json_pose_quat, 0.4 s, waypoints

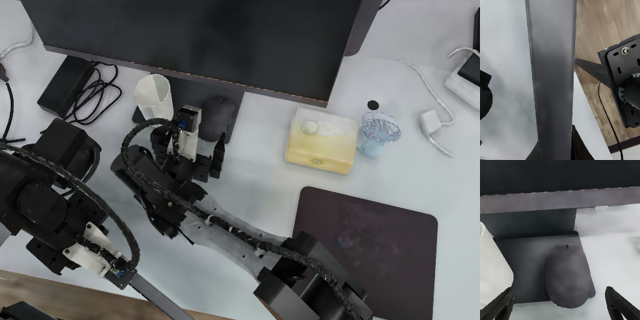R 414 156 64, 94 -10 -33, -11 -99 -2, 92. L 148 242 157, -6 -16 -98, -91 42 -1, 20. Camera 58 4 811, 39 8 -92, 20 -98 0
{"right": {"position": [0.414, 0.156, 0.064], "rotation": [0.022, 0.815, -0.052, 0.577], "gripper": 0.092}, "left": {"position": [0.148, 0.242, 0.157], "rotation": [0.072, 0.537, -0.839, 0.051], "gripper": 0.020}}

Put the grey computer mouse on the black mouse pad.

{"right": {"position": [0.471, 0.142, 0.025], "rotation": [0.041, 0.828, -0.042, 0.557], "gripper": 0.087}, "left": {"position": [0.148, 0.242, 0.158], "rotation": [0.072, 0.537, -0.839, 0.052], "gripper": 0.008}}
